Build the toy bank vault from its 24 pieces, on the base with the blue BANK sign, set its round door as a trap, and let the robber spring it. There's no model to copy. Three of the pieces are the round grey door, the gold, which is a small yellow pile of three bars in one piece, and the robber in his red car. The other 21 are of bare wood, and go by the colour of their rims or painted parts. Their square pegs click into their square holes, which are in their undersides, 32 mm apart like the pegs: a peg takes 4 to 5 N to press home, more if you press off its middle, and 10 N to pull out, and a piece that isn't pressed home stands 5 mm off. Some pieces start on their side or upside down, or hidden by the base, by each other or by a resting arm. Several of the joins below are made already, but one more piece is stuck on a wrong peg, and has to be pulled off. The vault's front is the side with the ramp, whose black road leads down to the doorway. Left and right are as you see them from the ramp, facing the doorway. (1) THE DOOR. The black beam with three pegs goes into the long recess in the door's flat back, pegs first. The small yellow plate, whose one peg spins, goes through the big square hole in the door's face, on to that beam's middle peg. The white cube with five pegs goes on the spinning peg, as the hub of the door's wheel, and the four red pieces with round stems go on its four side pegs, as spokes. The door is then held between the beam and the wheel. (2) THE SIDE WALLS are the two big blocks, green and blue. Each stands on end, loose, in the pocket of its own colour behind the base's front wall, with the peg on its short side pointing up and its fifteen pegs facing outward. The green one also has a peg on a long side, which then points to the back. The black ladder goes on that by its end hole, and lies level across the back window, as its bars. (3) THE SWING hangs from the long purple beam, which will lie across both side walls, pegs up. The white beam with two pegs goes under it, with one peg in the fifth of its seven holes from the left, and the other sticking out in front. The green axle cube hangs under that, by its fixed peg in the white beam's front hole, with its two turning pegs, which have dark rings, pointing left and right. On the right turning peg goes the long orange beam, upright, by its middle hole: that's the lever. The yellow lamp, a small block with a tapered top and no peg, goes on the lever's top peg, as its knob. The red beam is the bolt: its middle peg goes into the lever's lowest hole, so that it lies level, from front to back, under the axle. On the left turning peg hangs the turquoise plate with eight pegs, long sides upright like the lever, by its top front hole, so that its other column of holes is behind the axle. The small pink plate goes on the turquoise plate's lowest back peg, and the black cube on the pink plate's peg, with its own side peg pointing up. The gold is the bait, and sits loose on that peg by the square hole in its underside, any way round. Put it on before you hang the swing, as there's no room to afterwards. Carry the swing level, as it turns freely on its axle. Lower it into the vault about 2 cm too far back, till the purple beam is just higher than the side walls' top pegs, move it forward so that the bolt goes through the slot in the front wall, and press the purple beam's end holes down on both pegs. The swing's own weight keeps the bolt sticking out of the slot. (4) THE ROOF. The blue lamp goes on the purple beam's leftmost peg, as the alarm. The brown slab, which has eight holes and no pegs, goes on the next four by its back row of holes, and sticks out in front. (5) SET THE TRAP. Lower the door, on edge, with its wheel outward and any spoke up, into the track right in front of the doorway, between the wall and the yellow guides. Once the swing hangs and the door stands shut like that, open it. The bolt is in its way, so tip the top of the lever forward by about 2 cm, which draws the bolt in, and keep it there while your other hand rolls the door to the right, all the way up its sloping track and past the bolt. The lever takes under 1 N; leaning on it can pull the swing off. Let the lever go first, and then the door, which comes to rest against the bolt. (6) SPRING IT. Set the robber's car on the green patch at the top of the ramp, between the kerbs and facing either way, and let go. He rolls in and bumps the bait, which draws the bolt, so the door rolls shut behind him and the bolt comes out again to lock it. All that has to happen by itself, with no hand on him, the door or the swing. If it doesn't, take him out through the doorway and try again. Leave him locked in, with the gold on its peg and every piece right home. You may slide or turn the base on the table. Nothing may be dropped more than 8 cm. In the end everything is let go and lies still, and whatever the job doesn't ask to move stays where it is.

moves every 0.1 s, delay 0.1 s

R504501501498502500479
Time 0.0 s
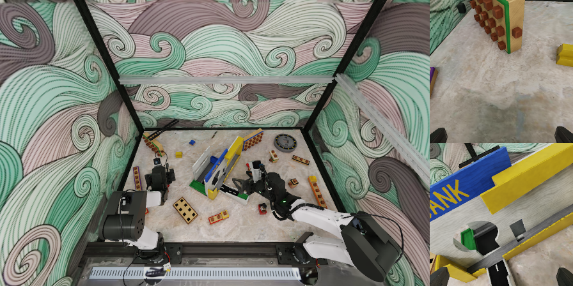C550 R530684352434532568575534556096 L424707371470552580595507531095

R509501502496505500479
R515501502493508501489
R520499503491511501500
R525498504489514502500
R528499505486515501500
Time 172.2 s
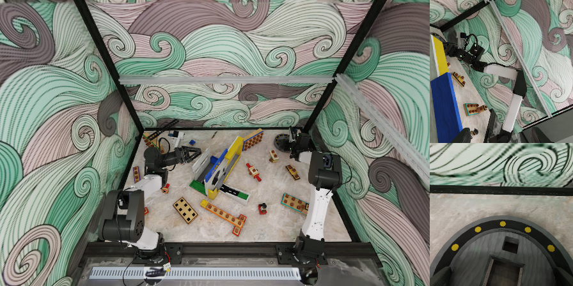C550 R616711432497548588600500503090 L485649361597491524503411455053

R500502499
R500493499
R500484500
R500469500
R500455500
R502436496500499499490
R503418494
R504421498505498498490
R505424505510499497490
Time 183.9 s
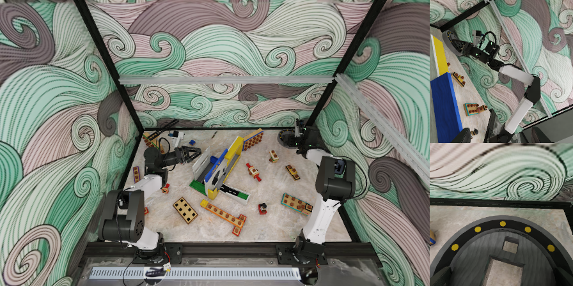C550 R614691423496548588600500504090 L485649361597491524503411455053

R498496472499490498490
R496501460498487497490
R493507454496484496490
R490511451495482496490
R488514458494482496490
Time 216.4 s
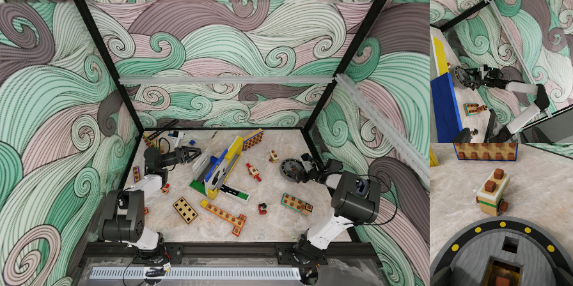C550 R610706378451550571582498557090 L485649361597491524503411455053

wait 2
R501502500
R501504501
R502505499
R504505498
R506506497
R507507496
R505508497
R503509497499501501490
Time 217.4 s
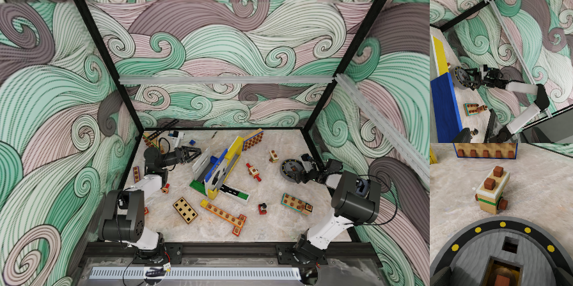C550 R610707378452550572582496557090 L485649361597491524503411455053

R501510498500500503490
R500511498500500504490
R500514497500500506490
R500516496500500507490
R499517496499500506490
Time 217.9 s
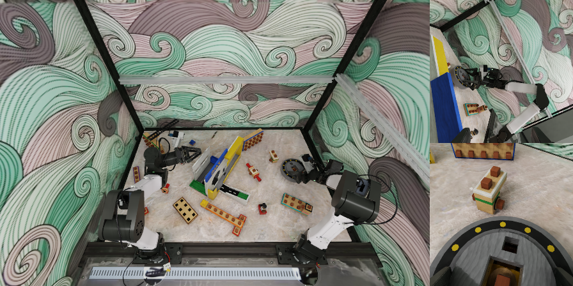C550 R611707378452549573582496557090 L485649361597491524503411455053

R498516497499500505490
R497514497499499504490
R497512497499499504490
R497510496499499504490
R497509496499499504490
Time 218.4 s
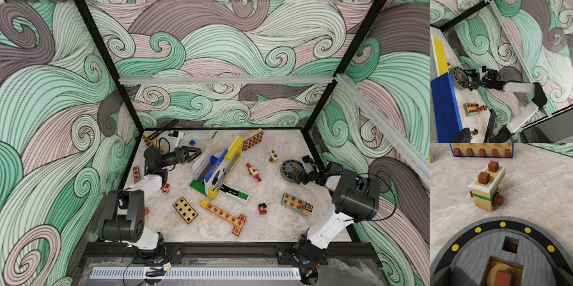C550 R611710378451547573582497557090 L485649361597491524503411455053

R497509496498499504490
R497509495498499504490
R497510495498499504490
R497510495498499504490
R497510495498499504490
R497510495498499504490
R497510495498499504490
R497509496498500503490
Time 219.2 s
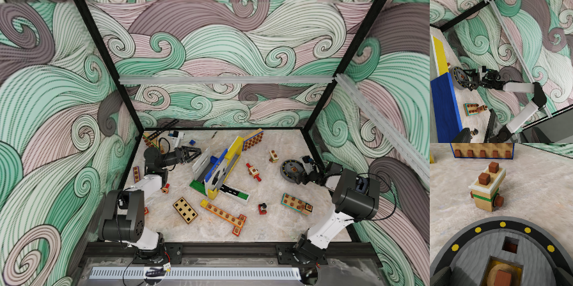C550 R611710378450547573582498557090 L485649361597491524503411455053

R497505497
R498501499
R499501499
R499501499
hold
R499501499
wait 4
R499501499499500500514
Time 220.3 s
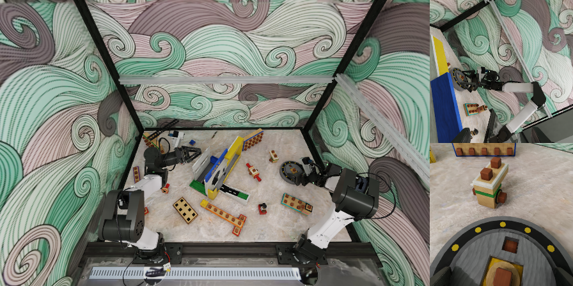C550 R611711377449546573582500557090 L485649361597491524503411455053

R500501499499500500507
R500501499499500500506
R501503499
R502505499497502499500
R503506499497502498500
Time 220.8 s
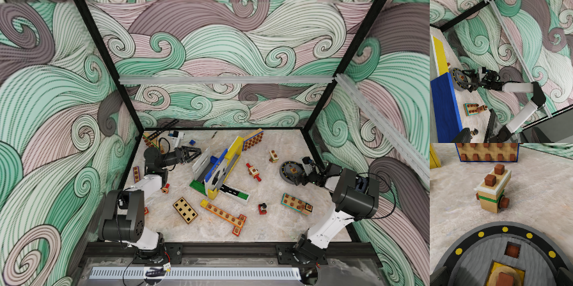C550 R610710378447543573581500559096 L485649361597491524503411455053

R504507498496502498500
R504508498495502498500
R503508498495503498500
R503508498495503499500
R503508498495503499500
R504508497495503498500
R504508497495503498500
R504508497495503498500
R504508497495503498500
R503508497495502498500
R503508497495502498500
R503507498496502498500
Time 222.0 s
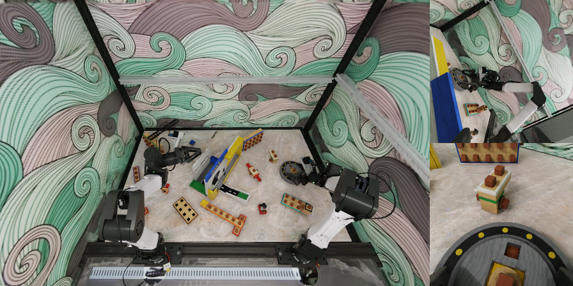C550 R610710378447543573581500559096 L485649361597491524503411455053

R503506499497502498500
R504506499497502498500
R504506499497502498500
R504506499497502498500
R503506499497502498500
R503506499497502498500
R503505499497502499500
R502505499497502499500
R502505499497502499500
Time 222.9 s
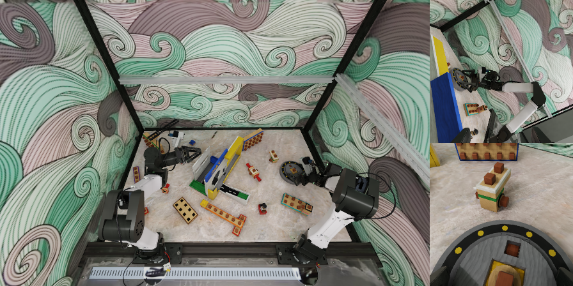C550 R610710377448544573581500558096 L485649361597491524503411455053

R502504499497501499500
R502504499497501499500
R502504499
R502503500
R503503500
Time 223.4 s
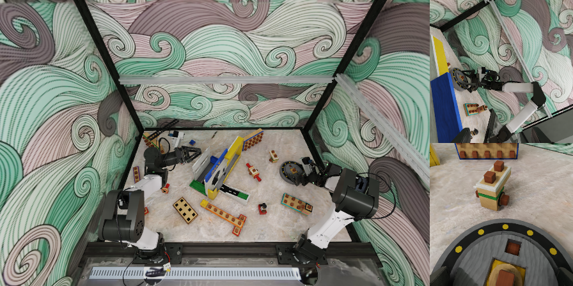C550 R610711377448545573581501558096 L485649361597491524503411455053

R502503500
R502503500
R502503500
R503503500
R505497496 L498500504498498500522
R507491493499501499500 L495500509495496500522
R509484489 L491500515492493499512
R510477486501500499500 L487497521491490499500
R508476487 L483496526489487499500
